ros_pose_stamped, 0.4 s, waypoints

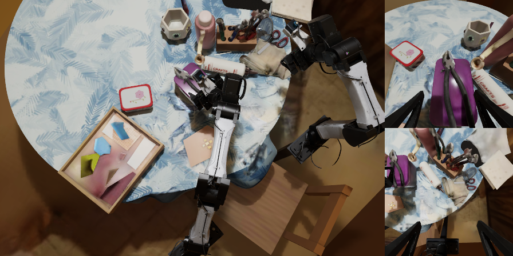R 278 -354 297, 46 2 -89, 1 -100 -1, 95. L 427 -75 161, 77 4 -63, 7 -100 2, 87. Camera 148 192 1387, 14 -12 -98, -65 -76 -1
right_pose: {position: {x: 0.2779, y: -0.3540, z: 0.2970}, orientation: {x: -0.972, y: -0.005, z: -0.236, w: 0.009}}
right_gripper: {position: 0.0946}
left_pose: {position: {x: 0.4270, y: -0.0746, z: 0.1611}, orientation: {x: -0.902, y: -0.038, z: -0.429, w: 0.006}}
left_gripper: {position: 0.0874}

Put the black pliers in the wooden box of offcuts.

left_pose: {position: {x: 0.4363, y: -0.0901, z: 0.1463}, orientation: {x: -0.897, y: -0.043, z: -0.439, w: 0.024}}
left_gripper: {position: 0.0865}
